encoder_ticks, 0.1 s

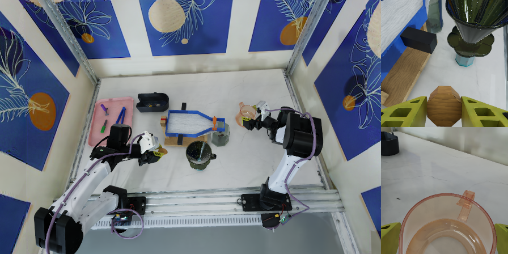R joints -18 108 36 46 -58 -24, 407 -284 80, 71 67 -23, 69 -72 2, 82. L joints -16 51 33 -33 46 43, 183 125 155, 22 -81 -54, -97 -26 0, 28. Camera -177 -33 935, 52 4 -86, -1 -100 -5
1848,3275,2457,2567,1387,1776,82,1867,2624,2422,1670,2574,2537,28

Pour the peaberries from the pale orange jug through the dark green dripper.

1849,3271,2460,2545,1380,1769,69,1867,2624,2422,1670,2574,2537,16
